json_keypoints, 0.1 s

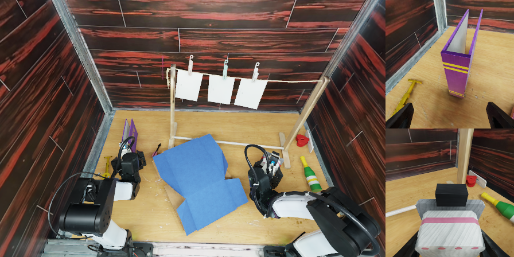R 331 -266 113, 84 -49 -25, -50 -86 0, 70. L 376 366 87, 82 41 -41, 42 -91 -7, 91. Camera -101 53 893, 63 2 -78, 3 -100 0
{"right": {"points": [230.2, -207.3, 142.2, 353.2, -227.4, 112.5, 307.8, -304.9, 112.8]}, "left": {"points": [277.7, 317.3, 135.8, 398.8, 316.2, 82.8, 352.4, 416.8, 91.0]}}

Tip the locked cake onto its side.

{"right": {"points": [225.2, -210.5, 127.9, 337.7, -247.8, 97.0, 313.3, -290.2, 98.3]}, "left": {"points": [277.7, 317.4, 135.9, 398.9, 316.2, 82.9, 352.3, 417.0, 91.1]}}
